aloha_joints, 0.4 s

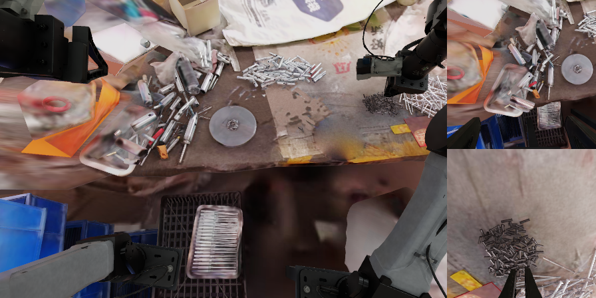R joints -15 141 128 -72 0 -95, 482 -358 44, 9 -3 -100, 98 -17 9, 11. L joints 13 77 98 -83 6 12, 276 274 301, 48 0 -88, -1 -100 -1, 92. Camera 53 1 545, 40 10 -91, 12 -99 -6
[0.230, 1.339, 1.704, -1.450, 0.111, 0.213, 1.00, -0.264, 2.455, 2.232, -1.253, 0.002, -1.656, 0.11]

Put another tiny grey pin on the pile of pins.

[0.230, 1.339, 1.704, -1.450, 0.111, 0.213, 1.00, -0.221, 2.374, 2.190, -1.279, 0.007, -1.594, 0.18]
